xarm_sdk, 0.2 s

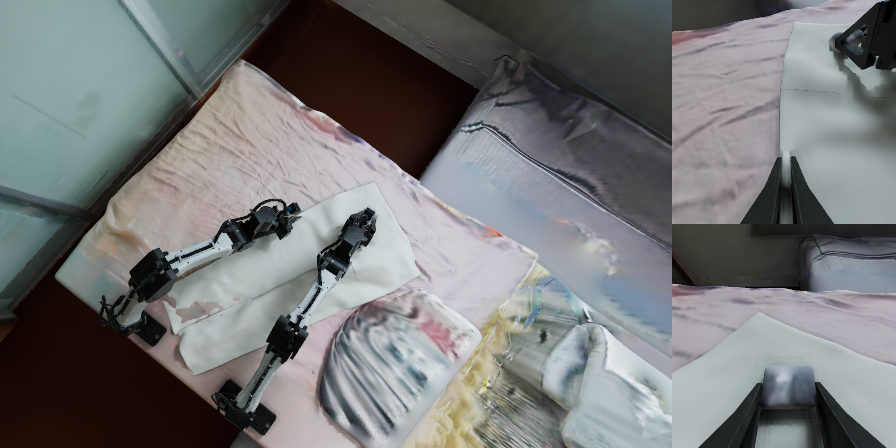R 731 -196 24, 86 4 -51, 5 -100 0, 52. L 592 6 27, 70 -33 -64, -42 -91 0, 9. Camera 491 -248 1194, 13 11 -99, 58 -81 -1
right.set_servo_cartesian([731.1, -195.7, 24.2, 180.0, -59.2, 2.7])
right.set_gripper_position(472)
left.set_servo_cartesian([592.4, 5.9, 26.7, 179.6, -50.5, -24.6])
left.set_gripper_position(81)

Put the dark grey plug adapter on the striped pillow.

right.set_servo_cartesian([731.2, -194.3, 24.9, 180.0, -59.1, 2.7])
right.set_gripper_position(418)
left.set_gripper_position(0)
